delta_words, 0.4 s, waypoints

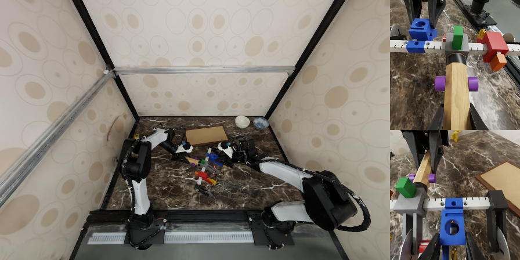R 131 669 342, -83 50 23, 34 13 93, 28. L -39 679 332, 77 53 -35, -33 -14 -93, 28. Camera 799, 0 77 63, 100 0 0

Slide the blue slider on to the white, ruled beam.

R left 3 up 5 away 5 tipaway 0 close 28 L right 0 tipaway 0 close 28
